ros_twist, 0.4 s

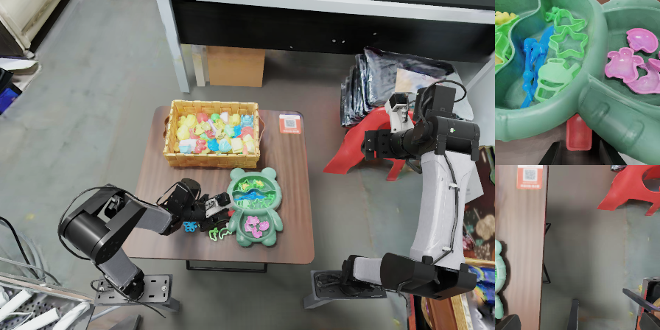R 280 -355 314, 48 0 -88, -2 -100 -1, 92. L 221 49 14, 16 -78 -60, -98 -21 1, 30. Camera -120 9 933, 49 -3 -87, -3 -100 2

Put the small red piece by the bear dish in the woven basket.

right_twist: {linear: {x: 0.000, y: 0.000, z: 0.000}, angular: {x: 0.00, y: 0.00, z: 0.00}}
right_gripper: {position: 0.092}
left_twist: {linear: {x: 0.001, y: 0.000, z: -0.001}, angular: {x: 0.00, y: 0.00, z: 0.00}}
left_gripper: {position: 0.030}
